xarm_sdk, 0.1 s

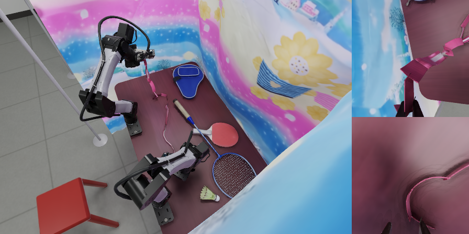R 137 -159 32, -16 8 -98, 78 63 -7, 26. L 128 392 284, 36 45 -82, -21 -82 -54, 6. Camera 17 -389 956, 20 49 -85, 92 -39 0
right.set_servo_cartesian([137.2, -159.5, 31.6, -175.7, -9.5, 128.2])
right.set_gripper_position(240)
left.set_servo_cartesian([128.3, 392.5, 283.6, -146.7, -11.2, -22.0])
left.set_gripper_position(56)

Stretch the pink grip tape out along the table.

right.set_servo_cartesian([135.8, -158.1, 16.8, -178.0, -10.8, 138.4])
right.set_gripper_position(243)
left.set_gripper_position(36)
